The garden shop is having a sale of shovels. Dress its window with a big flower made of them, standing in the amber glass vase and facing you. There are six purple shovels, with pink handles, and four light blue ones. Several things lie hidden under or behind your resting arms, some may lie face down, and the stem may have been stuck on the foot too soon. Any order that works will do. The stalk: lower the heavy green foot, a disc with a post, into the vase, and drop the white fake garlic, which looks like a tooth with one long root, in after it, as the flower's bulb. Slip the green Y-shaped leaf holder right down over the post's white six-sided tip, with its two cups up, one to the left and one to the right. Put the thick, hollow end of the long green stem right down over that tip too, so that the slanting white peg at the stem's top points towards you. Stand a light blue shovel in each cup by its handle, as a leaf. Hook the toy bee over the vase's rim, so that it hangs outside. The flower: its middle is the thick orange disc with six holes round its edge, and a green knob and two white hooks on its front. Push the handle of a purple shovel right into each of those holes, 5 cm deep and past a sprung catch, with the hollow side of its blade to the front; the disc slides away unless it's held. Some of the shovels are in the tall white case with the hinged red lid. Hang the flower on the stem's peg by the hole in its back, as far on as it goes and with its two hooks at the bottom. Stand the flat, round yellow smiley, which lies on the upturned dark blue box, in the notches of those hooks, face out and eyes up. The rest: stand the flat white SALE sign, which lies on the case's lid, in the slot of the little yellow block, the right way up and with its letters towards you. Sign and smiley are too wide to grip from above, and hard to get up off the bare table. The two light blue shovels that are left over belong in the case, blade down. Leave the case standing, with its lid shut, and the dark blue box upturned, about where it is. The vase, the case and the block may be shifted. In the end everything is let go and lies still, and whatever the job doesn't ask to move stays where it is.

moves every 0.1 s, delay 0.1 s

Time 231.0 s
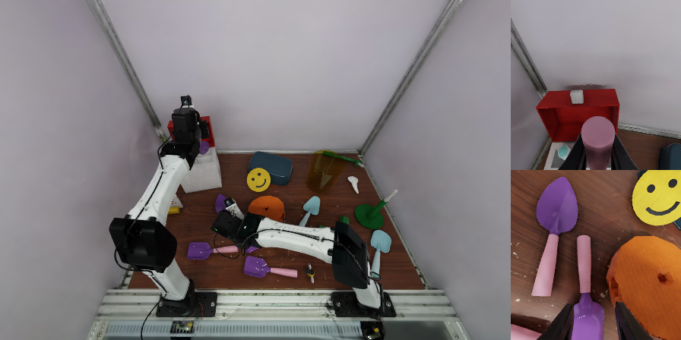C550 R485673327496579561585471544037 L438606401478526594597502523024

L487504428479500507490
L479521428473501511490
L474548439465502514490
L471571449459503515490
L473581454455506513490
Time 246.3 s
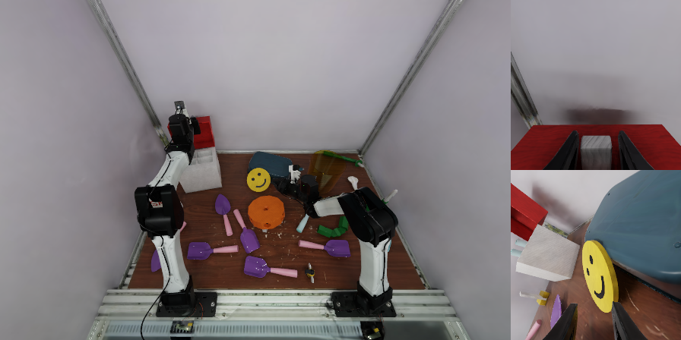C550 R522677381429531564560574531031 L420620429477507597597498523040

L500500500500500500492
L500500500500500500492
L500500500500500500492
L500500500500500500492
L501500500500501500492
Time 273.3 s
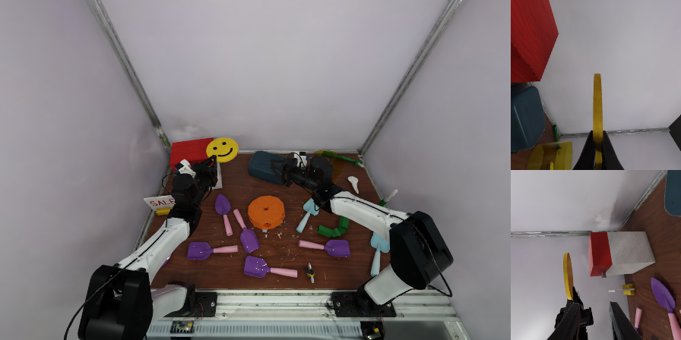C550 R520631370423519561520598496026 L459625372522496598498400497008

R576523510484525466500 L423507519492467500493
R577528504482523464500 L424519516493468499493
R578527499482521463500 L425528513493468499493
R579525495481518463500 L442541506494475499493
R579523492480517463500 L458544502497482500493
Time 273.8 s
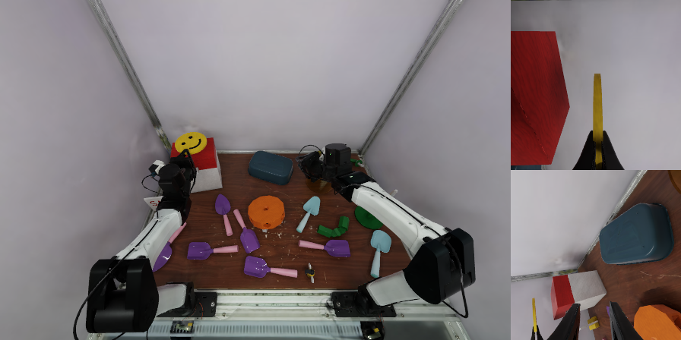C550 R547635376458553573549581469026 L430627378482501598498400501008

R577524491479515462500 L478543498499490500493
R575528492477513462500 L488543497499494500493
R572536493473510462500 L493532497500497500493
R570539493471509463500 L495523497
R561534493473506468500 L496514496
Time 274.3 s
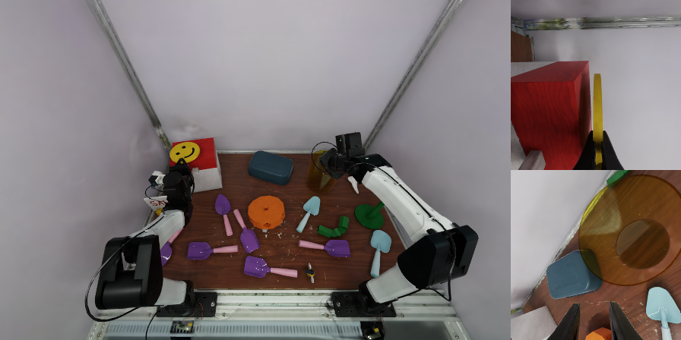C550 R571639378494575566566552447026 L423640379472503596497400503008

R552529493476504472500 L496512496
R540522492481503477500 L496513497
R532516494484502481500 L496515497497498500493
R525513495487501485500 L497517497496498500493
R523511497488501487500 L497518497495498500493
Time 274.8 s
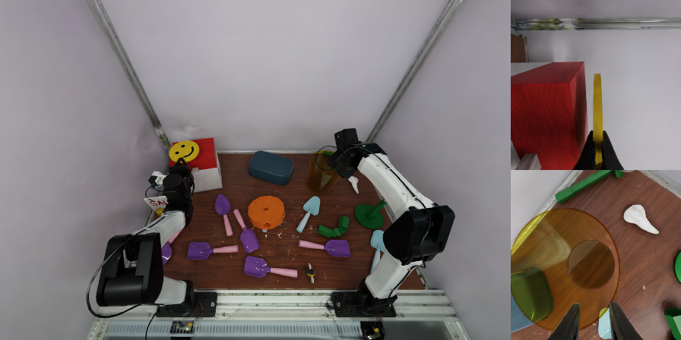C550 R588650379523587544573515433026 L423639379472499596498400498008

R518509496491501490500 L497516498495499500493
R512506496493500492500 L498511499497499500493
R508504496495500494500 L499506499
R506502497495500495500 L500505499
R506502497496500495500
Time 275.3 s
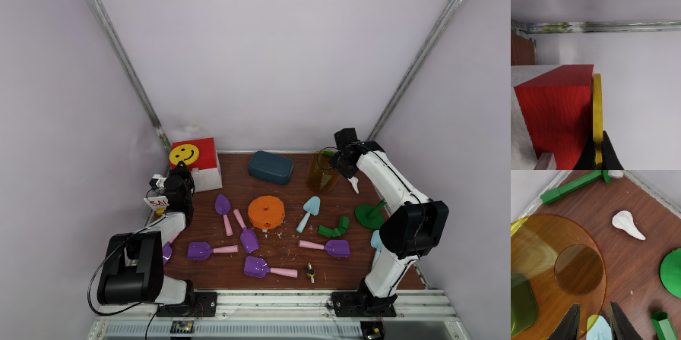C550 R592652379528587540573507432026 L422643378470502595497400501008

R505503498496500495500
R504504497496500496500
R503503498497500498500
hold
hold
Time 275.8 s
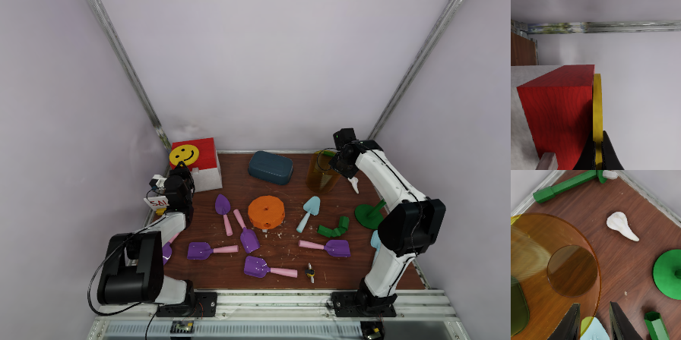C550 R593653379532588536573501432026 L422643378470502595497400502008

hold
hold
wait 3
R505509505 L501500500500500500529
R511520509 L500500500500500500529
R514530513 L500500500500500500522
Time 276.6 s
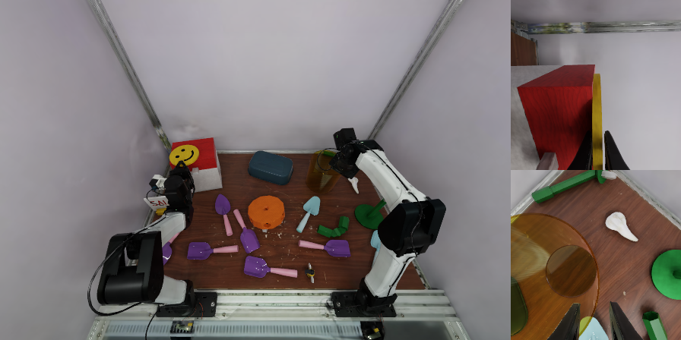C550 R593652378532588536573501432026 L422643378470502595497400502014

R514539515
R506532512 L503500491
R499519509 L506500482
R496508505502498501500 L508498472
R495506503 L509490470
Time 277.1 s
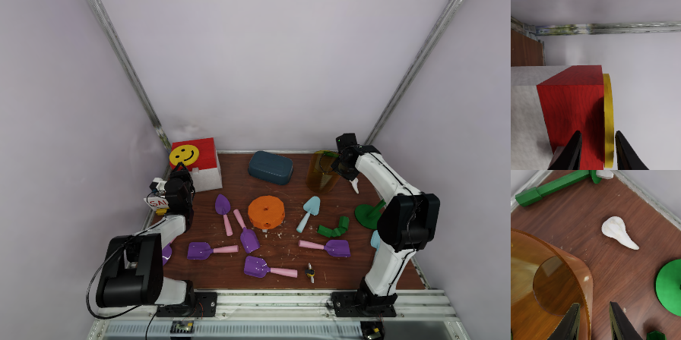C550 R599661382534587535572500431026 L422646374470505595497400504036

R495506501 L509488474
R496506499 L506491483
R497504499 L505495487
R497502500 L505498488
R498499500 L506497487
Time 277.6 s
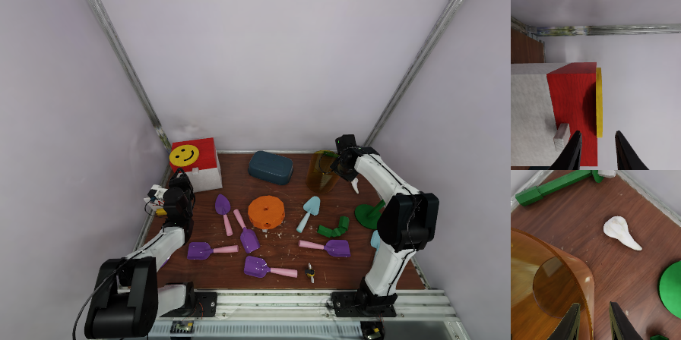C550 R599663383533587536573500431026 L425644366470503595497400502036

R499498500 L505495488
L505495490
L504496490
R500498499 L505497490
R500498499 L504496491
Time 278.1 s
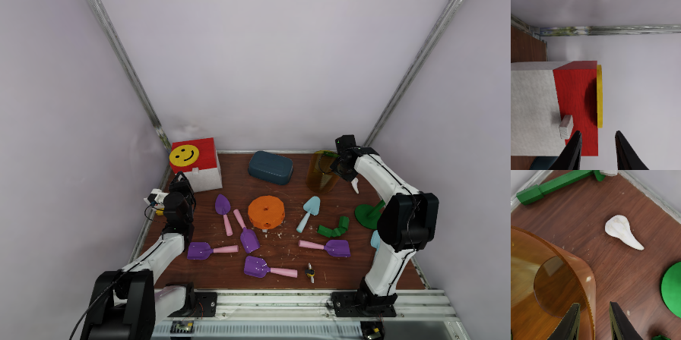C550 R599663383533588536573501432026 L426644362469503595497400502036

R500498499 L503496494
R500497500 L502497497
R500497500 L502497499
R500497500 L502497499
R500497500 L502497499
R500497500 L503496499
R501497500 L502496499
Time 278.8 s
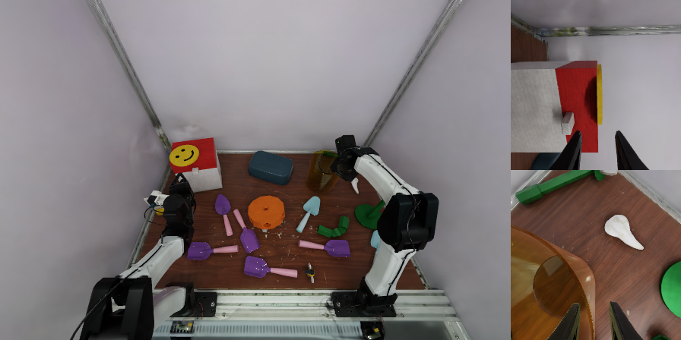C550 R599663383533588536573501432026 L427644360469503595497400502036

R500498500 L501497499
hold
hold
hold
R501499500500500500474
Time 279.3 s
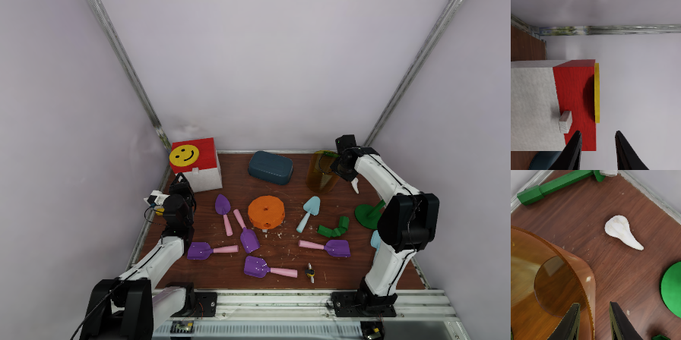C550 R599663383532587536573501432026 L427643360470502595497400502036

R500499500500500500474
R500500499500500500491
R500500501501501500495
R501500501501501500495
R501500501501501500495
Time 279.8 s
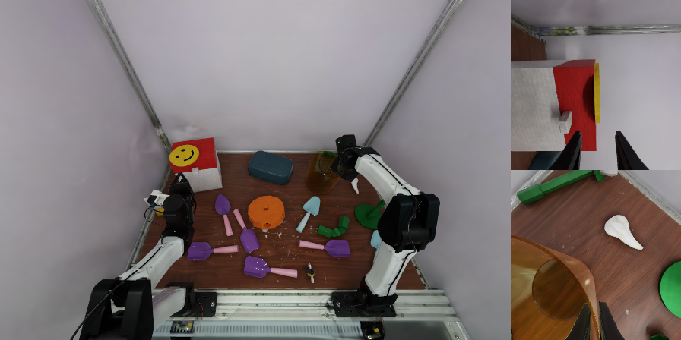C550 R599663382532588536573501432006 L427643360470502595497400502036

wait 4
R496499501
R493497501500500500495
R484497502
R477498502
R476497503
R478498505
R484497508
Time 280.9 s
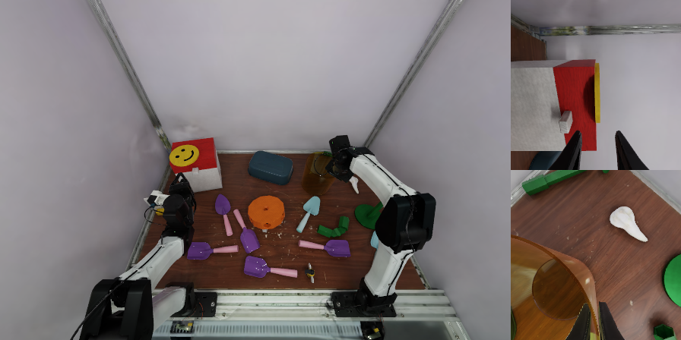C550 R592663381532588535574500433006 L427643360470502595497400502036

R488498509
R490499509
R490499508
R493499508
R493499509
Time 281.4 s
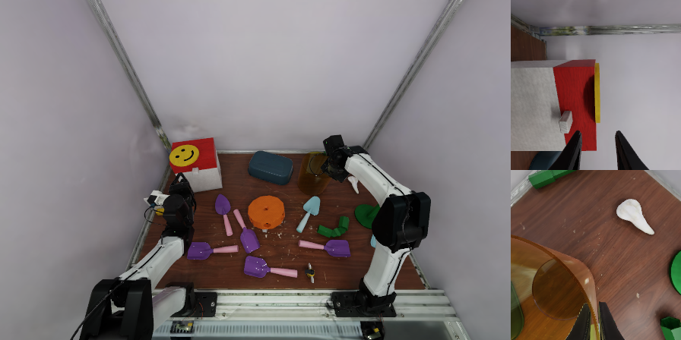C550 R588663381531588535574500433006 L427643360470502595497400502036

R492500509
R493500509
R494500509
R496499509
R498499509
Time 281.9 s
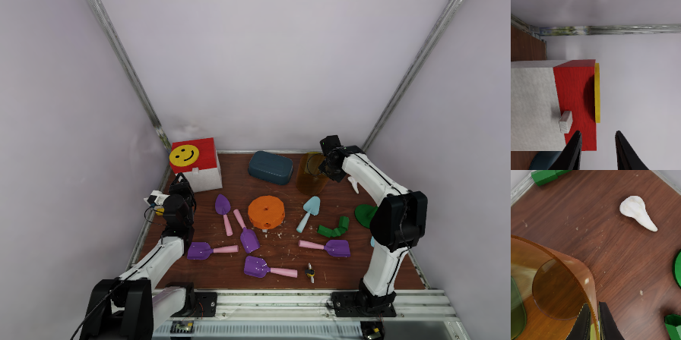C550 R586663381532588535574500432006 L427643360470502595497400502036

R498499509
R499499508
R499499507
R499499504
R499499503
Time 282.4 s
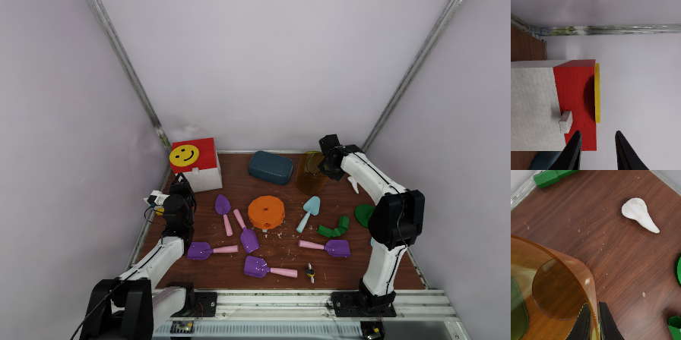C550 R585663383532588535573500432006 L427643360470502595497400502036

hold
hold
hold
hold
R500500500500500501522
R500500500500500501522
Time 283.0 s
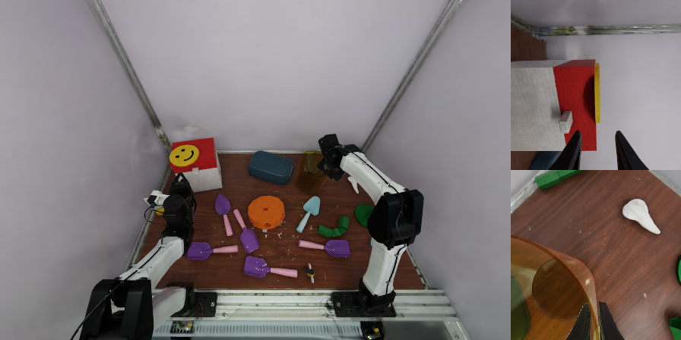C550 R585663384533587536573501432008 L427643360470502595497400502036

R501501499500500501516
R501505495
R502507494497499500500
R501507493497499500500
R497497489497499500500
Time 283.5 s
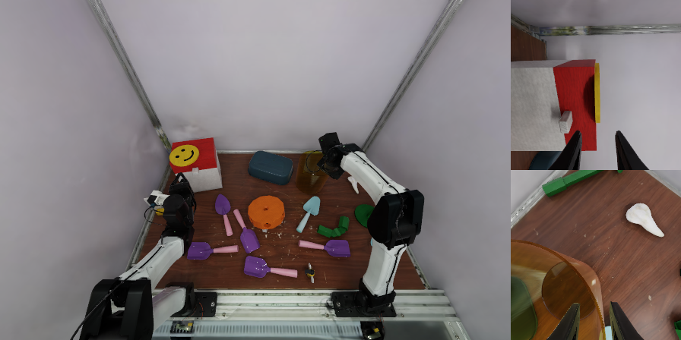C550 R585661385532587538573503432026 L427643360470502595497400502036

R493485485497499500500
R491471484498499500511
R489459484500500500511
R493455487502500500506
R500458487502501499500
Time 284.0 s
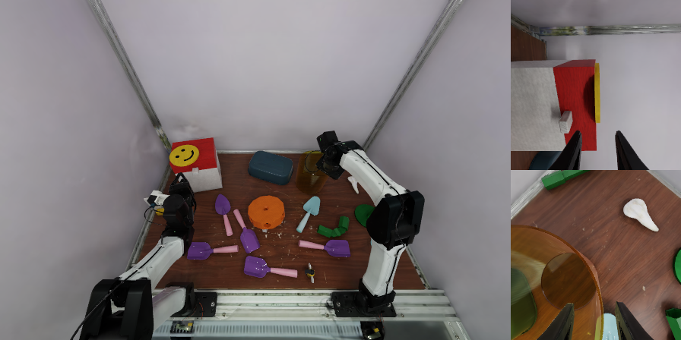C550 R582657382532588536574501432037 L427643360470502595497400502036

R510463485502502496500
R516464484503503494500
R530462476506505489500
R542457471510507484500
R554464459513509479500
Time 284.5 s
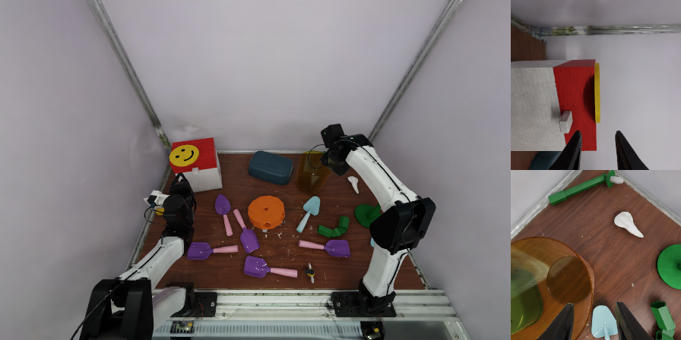C550 R585645377537584539572501431037 L427643360470502595497400502036

R561472454516511476500
R561485451516512475500
R557490453517513476500
R551496454517513477500
R547499453516513478500
